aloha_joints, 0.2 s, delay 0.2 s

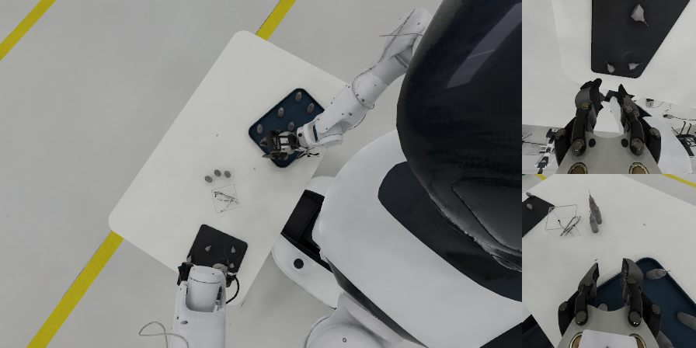R joints -39 -37 -18 -106 -29 28 -12, 338 -79 85, 64 58 -51, 67 -74 -1, 40. L joints 6 -13 33 -117 -35 46 -26, 219 342 100, -7 -3 -100, 38 -92 0, 25. Camera 212 137 972, 10 -15 -98, -84 -54 0
[0.101, -0.219, 0.568, -2.034, -0.606, 0.800, -0.454, 0.21, -0.673, -0.651, -0.314, -1.843, -0.510, 0.480, -0.212, 0.33]

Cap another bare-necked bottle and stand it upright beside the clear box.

[0.244, -0.218, 0.473, -1.988, -1.089, 0.824, -0.073, 0.22, -0.831, -0.358, -0.286, -1.956, -0.523, 0.473, -0.388, 0.33]
